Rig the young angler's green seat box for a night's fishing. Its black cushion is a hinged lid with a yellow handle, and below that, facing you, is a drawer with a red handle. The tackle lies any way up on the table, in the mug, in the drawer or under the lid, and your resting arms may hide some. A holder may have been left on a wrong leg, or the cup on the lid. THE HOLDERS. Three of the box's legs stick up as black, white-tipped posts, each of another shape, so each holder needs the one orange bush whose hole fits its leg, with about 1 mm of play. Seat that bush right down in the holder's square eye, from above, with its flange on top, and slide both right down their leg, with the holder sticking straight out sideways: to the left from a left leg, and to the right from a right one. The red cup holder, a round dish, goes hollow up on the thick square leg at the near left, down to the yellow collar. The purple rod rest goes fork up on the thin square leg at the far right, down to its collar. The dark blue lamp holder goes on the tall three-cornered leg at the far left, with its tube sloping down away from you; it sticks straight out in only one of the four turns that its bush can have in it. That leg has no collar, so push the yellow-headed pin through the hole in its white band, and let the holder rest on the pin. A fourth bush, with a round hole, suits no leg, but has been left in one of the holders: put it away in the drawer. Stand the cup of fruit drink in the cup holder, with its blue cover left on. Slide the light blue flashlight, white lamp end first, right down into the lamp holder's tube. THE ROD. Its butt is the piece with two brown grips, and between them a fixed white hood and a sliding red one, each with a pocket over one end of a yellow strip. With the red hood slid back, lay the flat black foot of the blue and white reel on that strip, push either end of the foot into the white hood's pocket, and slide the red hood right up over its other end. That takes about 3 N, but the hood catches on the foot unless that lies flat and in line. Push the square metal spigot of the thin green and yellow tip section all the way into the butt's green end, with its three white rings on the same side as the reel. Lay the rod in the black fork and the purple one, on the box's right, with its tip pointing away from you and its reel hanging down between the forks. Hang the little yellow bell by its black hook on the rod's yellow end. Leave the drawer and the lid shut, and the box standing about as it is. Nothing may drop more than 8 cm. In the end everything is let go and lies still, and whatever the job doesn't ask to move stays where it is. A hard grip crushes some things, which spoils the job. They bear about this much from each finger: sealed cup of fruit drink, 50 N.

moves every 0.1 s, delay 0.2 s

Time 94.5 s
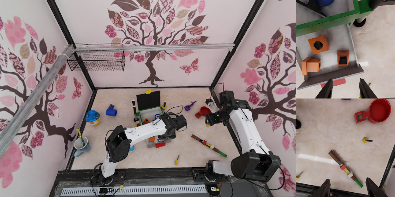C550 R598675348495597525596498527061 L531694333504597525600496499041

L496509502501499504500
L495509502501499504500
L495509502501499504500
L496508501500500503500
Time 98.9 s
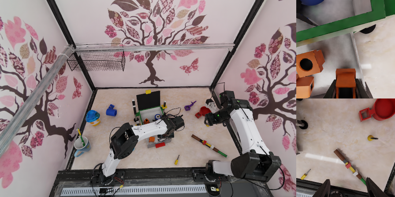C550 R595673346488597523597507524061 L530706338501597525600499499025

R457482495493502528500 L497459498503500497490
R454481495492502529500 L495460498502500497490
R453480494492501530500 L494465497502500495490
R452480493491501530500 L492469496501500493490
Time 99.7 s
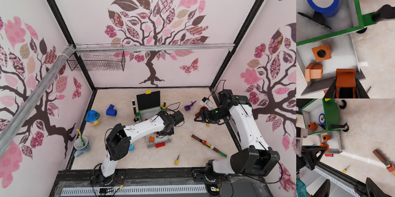C550 R576666343448584514585550514061 L529694338505597524600494500025

R456473494497502530500 L499461501501502470490
R456472494497502531500 L499457501501503469490
R457471495496502531500 L498454500501503468490
R459472496495502532500 L498452500501504468490
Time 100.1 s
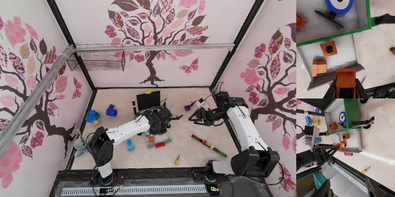C550 R563662341427567511568573505061 L521687337528594521596471503025

R460471497495502532500 L500452500501504468490
R460469497496502532500 L502452499500504468490
R461467498496501532500 L501453498500504468490
R462464499497501532500 L501452497499504468490
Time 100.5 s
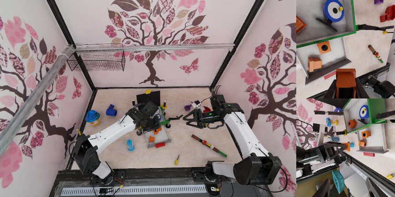C550 R553658338414550510550587497061 L517677339549585520586449505025

R463460504498502531500 L500450497500504468490
R464456507500503531500 L501449496500504468490
R464459512501502524500 L500448496500504467490
R462466512502501519500 L499447495500504467490
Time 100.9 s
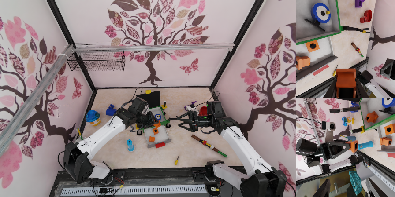C550 R542655336404525513523596487061 L514665340571568518568427508025

R471470510504501514500 L500448496501504467490
R484474511505503510500 L502449495502505469490
R495480510506503506500 L504457494503505475490
R497487506505502504500 L505460495503505474490
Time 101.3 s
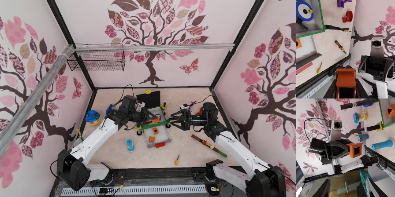C550 R532650337401511512509598482061 L511655341587547517546412513025

R497491504505500502500 L506463495503504473490
R497493503505500502500 L504467495504504477490
R498495502504500501500 L506470496505503480490
R498495500503500501500 L506472497506503481490
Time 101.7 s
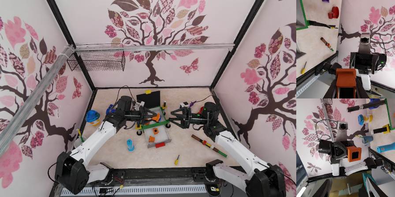C550 R531647339401507514505599484061 L512651342594530515527405517025

R499497499 L506480497505503483490
R499498499 L506483497504503484490
L506483497504503485490
L506484497506502484490
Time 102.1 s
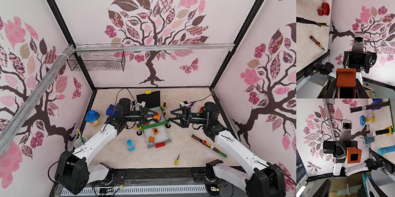C550 R531646340401506515504599486061 L513649343598517514514403518025

L505484497507502483490
L504482496508502485490
L502480495508502489490
L501477492508502491490
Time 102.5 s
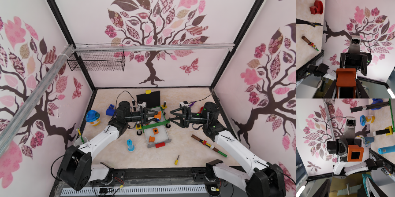C550 R531646340401506515504599487061 L514650345599507515504402520025

L500480491508502494490
L500485491506502495490
L500487491506502496490
L500489491505502496490
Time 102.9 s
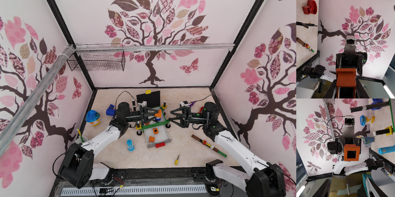C550 R531646340401506515504599487061 L515648346599501515499402518025

L500490492505501497490
L500491494504501498490
L499494497
hold
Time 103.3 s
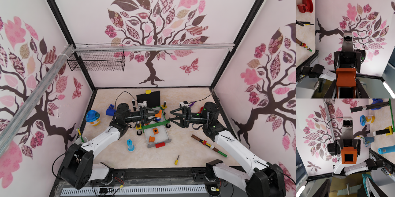C550 R531646340401506514504599487061 L515646344599498513496401514025

hold
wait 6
R489495501502500500500
R480491501504501501500
R480490502504502501500
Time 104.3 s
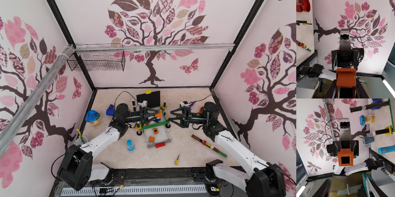C550 R531646339401506514504599486061 L515645343599497513495401512025

R482496507502503500500
R484500510501504500500
R484502510500503500500
R487502508500503501500
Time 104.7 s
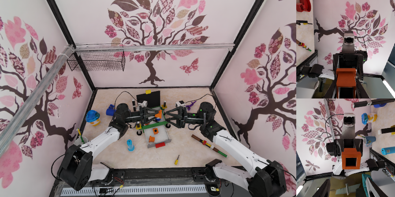C550 R524644338401506513505599489061 L515645343599497513496401513025

R490500508501503501500
R491498507501503501500
R491499507
R490499507
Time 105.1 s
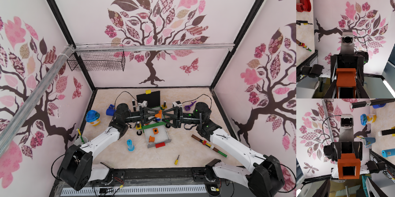C550 R520646339401507514506599488061 L515645343599497513496401513025

R491500507
R494499506
R497498505
R498496504
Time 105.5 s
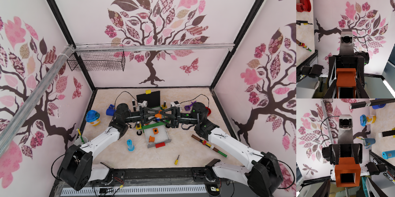C550 R517647340402508515506599488061 L515645343599497513496401513025

R498497504
R498497503
R498497503
R499497503
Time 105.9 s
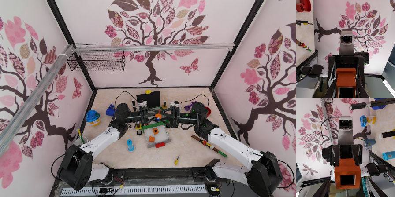C550 R517647340402508516506599488061 L515645343599497513496401513025

R499498502
hold
hold
hold
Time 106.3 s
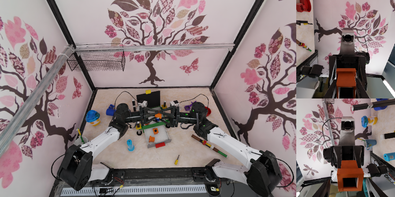C550 R516646341402507516505599489061 L515645343599497513496401513025

R500501500500500500460
R500501500500500500460
R500501500500500500460
R500499500500500500467 L500502501
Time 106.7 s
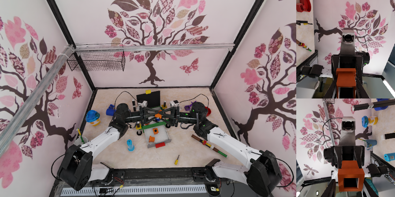C550 R516646341402507516505599488038 L514645343599497513496401512025

R500499500500500500467 L501502501
R500499500500500500467
R500499500 L501502500
L500502501
L500502501
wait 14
L500501500499500500530
L500501500499500500530
